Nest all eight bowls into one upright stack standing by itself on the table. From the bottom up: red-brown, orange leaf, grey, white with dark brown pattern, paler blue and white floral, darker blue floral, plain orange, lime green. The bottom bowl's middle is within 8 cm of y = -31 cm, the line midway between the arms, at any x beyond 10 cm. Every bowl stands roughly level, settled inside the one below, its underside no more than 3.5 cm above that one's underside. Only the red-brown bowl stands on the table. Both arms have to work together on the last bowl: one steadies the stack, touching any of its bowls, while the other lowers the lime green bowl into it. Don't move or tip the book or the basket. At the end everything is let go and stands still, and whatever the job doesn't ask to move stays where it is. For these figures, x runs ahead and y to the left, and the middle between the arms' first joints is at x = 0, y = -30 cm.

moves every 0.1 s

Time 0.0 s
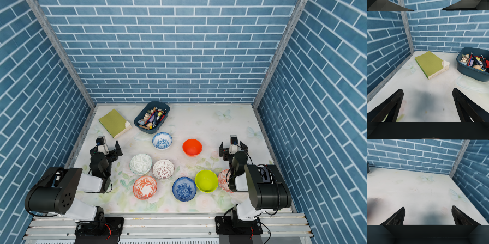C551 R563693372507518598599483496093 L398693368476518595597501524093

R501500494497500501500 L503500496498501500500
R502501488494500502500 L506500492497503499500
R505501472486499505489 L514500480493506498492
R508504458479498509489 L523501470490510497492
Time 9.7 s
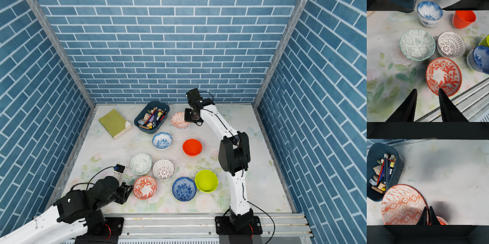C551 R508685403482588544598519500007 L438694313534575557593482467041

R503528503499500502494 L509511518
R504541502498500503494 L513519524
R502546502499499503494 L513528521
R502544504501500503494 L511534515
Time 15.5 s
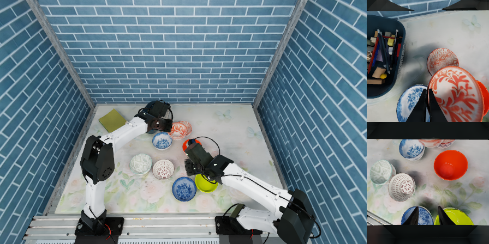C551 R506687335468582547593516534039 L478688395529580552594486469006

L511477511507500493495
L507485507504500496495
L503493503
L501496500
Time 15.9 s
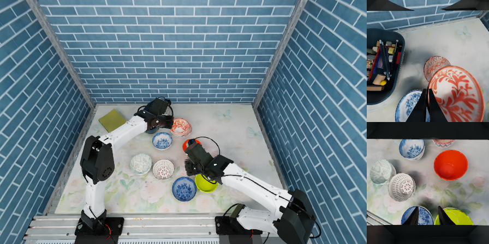C551 R506687335468582547593516534039 L481684397533576555593484467006

hold
hold
hold
hold
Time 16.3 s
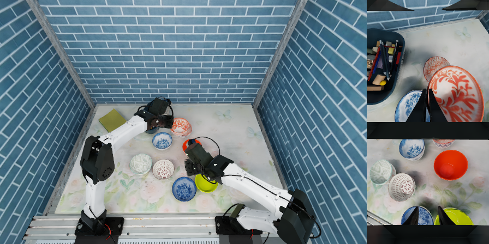C551 R506686335468582547592516534039 L481684397533576556593483468006

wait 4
R496501500 L502502504
R492503499 L504503508500500500495
R482509499 L508506520501500499495
R474515500 L511512529
R468520502 L511526532500500499495
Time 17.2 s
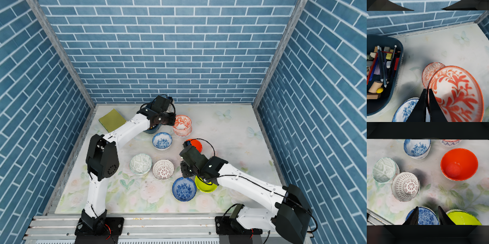C551 R500689334467583545591516537039 L484684403534574557593482467006

R466518504 L508537529
R473510506501503502500 L503543518
R478502508502503503500 L502541512
R486494510503504504500 L502530508
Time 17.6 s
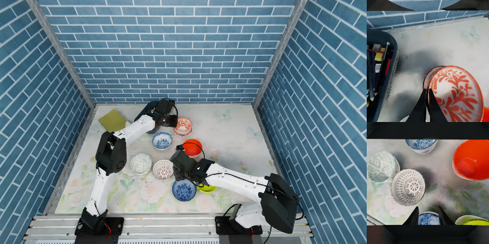C551 R493696333468584544592516537039 L486696408533577555593482468006

R490493509503503503500 L501525506502501498495
R493493508502502502500 L501523505
R494494507 L500524504
R495495506 L499520504
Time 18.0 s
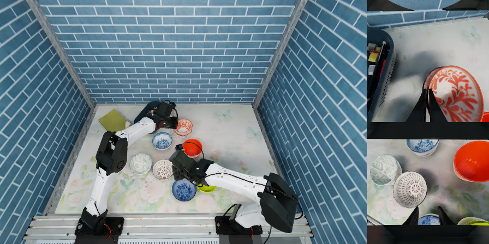C551 R492695334467583545592517536039 L486700409535575557593481468006

R495495506 L498517502
R497496505 L498515501
R499498503 L498513500
L498511500499500501517
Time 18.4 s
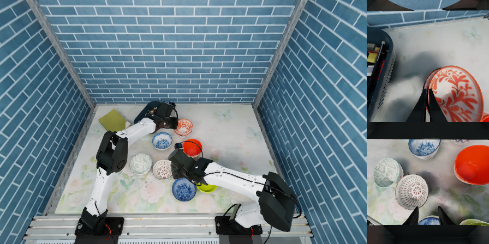C551 R491694335467582546592517535039 L486700409535574557593481468007

L498509500499500501517
L498507500499500501532
L496507498497500502519
L494503495497500502510
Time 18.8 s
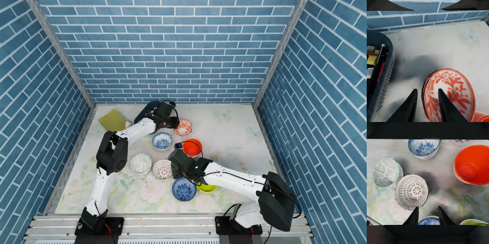C551 R491694335467582547592517535039 L487699410537573558592480467040

L493498493497500502500
L489484487497500502500
L485469481497500503500
L471464465497498503500
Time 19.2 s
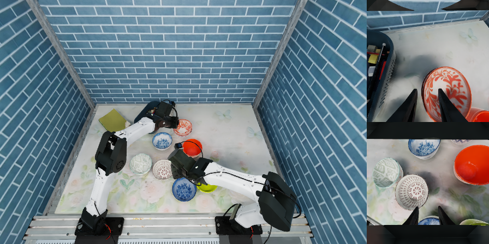C551 R491694335467582547592517535039 L486696408537573557592480467040

L460464451498497502500
L448481438497496503500
L445494438498495502500
L445504439499494502500
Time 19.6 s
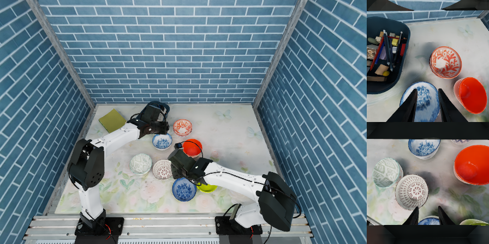C551 R491694335467582547592517535039 L471689389534575557593480470040

L446507440500494502500
L447505441501494501500
L447502443502494501500
L446502443501494501500
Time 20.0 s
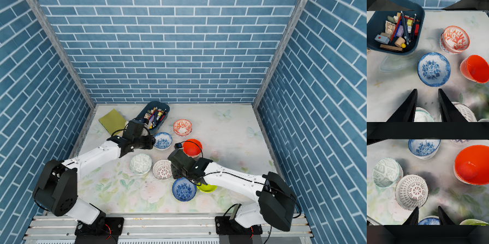C551 R491694335467582547592517535039 L454690369532575558595479475040

L446505441500494502500
L447508439499495502500
L447513436497496503500
L453516440496497504500
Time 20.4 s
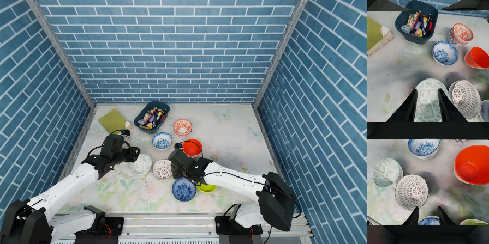C551 R491694335467582547592517535039 L439688355529571564596478481040

L459520444494498505500
L471521456492500505500
L479523465491501505500
L488522475491502505500
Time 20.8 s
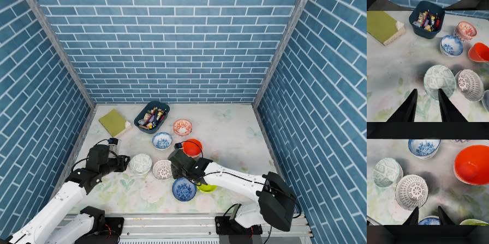C551 R491694335467582547592517535039 L428688343526570567597479485040

L493521481491503504500
L496519485492503504500
L496517487493502503500
L497516488494502503500
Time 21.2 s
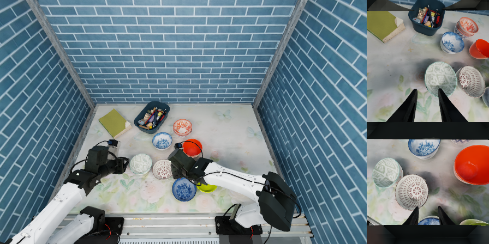C551 R491694335467582547592517535039 L428689341526571565596479484040

L497516488494501503500
L497513490495501503500
L497508494497501502500
L498503497
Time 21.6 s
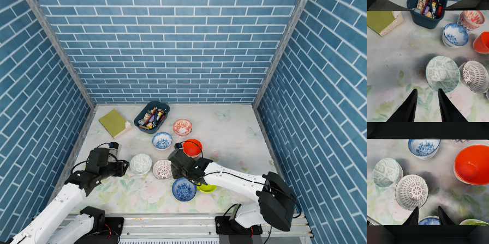C551 R491694335467582547592517535039 L427693339525575561597480484040

hold
hold
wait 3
L501501504
L502503508
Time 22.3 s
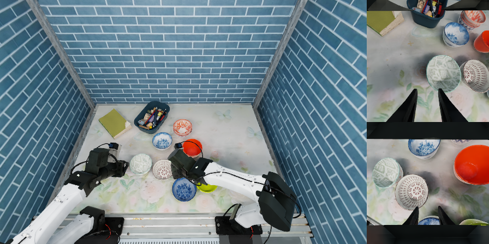C551 R491694335467582547592517535039 L427693339525575561597481484040

L505507518
L508510527
L510516530
L510517531504499499500
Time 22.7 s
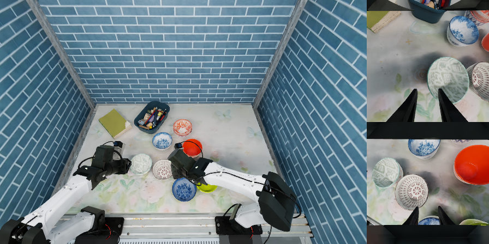C551 R491694335467582547592517535039 L428699343524579557597481485040

L508515526506499499500
L507514522506499499500
L506510517506499498500
L505507515506499498500
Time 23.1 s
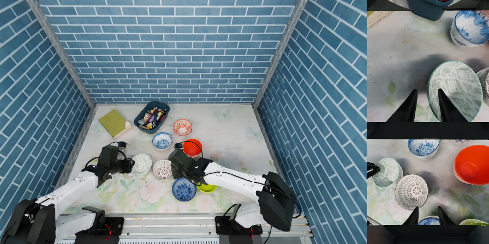C551 R491694335467582547592517535039 L430707347525578557597481484040

L505501512505499499488
L504498510504499499488
L503496508503499499483
L502497506503498499490
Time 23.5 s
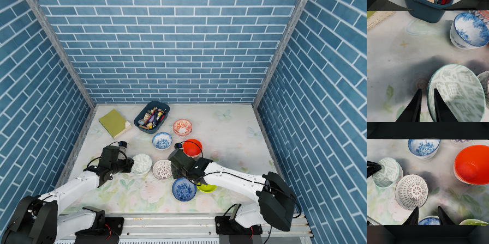C551 R491694335467582547592517535039 L430707349525576559597481483021

L502498505502499499488
L502499505502499499493
L502500504501499500485
L501501502500499500488
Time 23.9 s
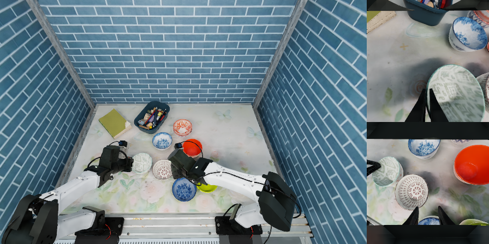C551 R491694335467582547592517535039 L431707350526575561597480483008

L500501501500499500493
L499501500499499500493
L499501500499500500493
hold
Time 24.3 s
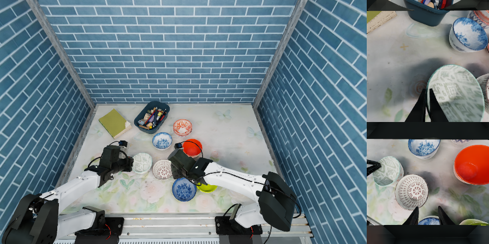C551 R491694335467582547592517535039 L431707350525575561597480484008

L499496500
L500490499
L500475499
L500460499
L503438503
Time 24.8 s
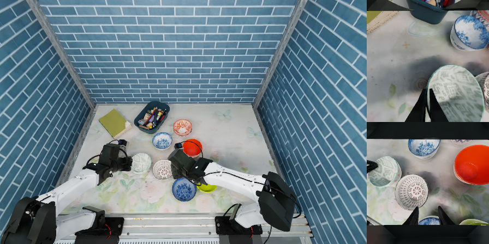C551 R491694335467582547592517535039 L430702350523577559597482486004

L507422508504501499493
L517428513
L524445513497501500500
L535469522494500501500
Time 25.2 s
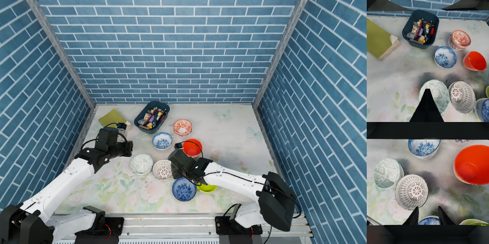C551 R491694335467582547592517535039 L436679357527572564596480482000

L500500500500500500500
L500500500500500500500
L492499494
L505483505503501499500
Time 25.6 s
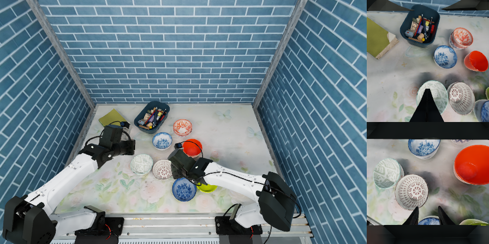C551 R491694335467582547592517535039 L438680358525575562597481483000

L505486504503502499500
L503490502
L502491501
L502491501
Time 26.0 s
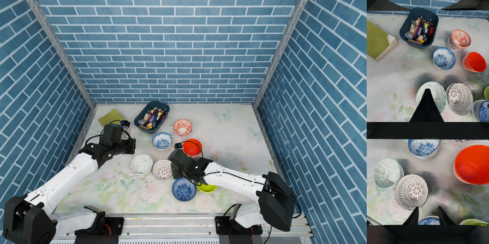C551 R491694335467582547592517535039 L439678359526574562597481483000

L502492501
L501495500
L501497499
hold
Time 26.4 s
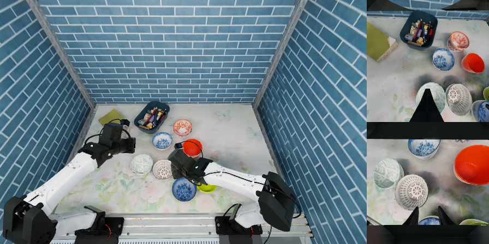C551 R491694335467582547592517535039 L439677359526573563597481482000

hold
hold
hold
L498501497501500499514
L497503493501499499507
